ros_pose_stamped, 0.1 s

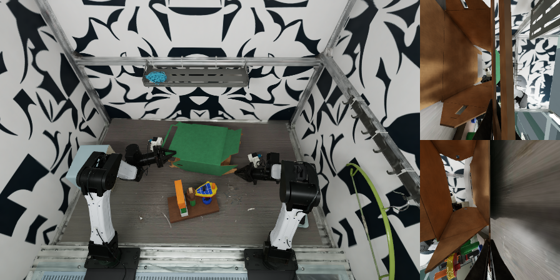R 361 -201 53, 28 85 -44, -9 -44 -89, 2. L 426 108 124, 30 -95 -2, -1 -3 100, 3. Camera -114 -63 914, 62 0 -78, 1 -100 1
right_pose: {position: {x: 0.3612, y: -0.2007, z: 0.0535}, orientation: {x: -0.842, y: 0.113, z: -0.097, w: 0.518}}
right_gripper: {position: 0.0023}
left_pose: {position: {x: 0.4256, y: 0.1078, z: 0.1245}, orientation: {x: 0.708, y: 0.101, z: 0.111, w: 0.690}}
left_gripper: {position: 0.0025}

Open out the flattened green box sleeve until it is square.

right_pose: {position: {x: 0.3850, y: -0.1863, z: 0.0735}, orientation: {x: -0.832, y: 0.091, z: -0.068, w: 0.542}}
right_gripper: {position: 0.0000}
left_pose: {position: {x: 0.4235, y: 0.1084, z: 0.1253}, orientation: {x: 0.708, y: 0.101, z: 0.104, w: 0.691}}
left_gripper: {position: 0.0000}
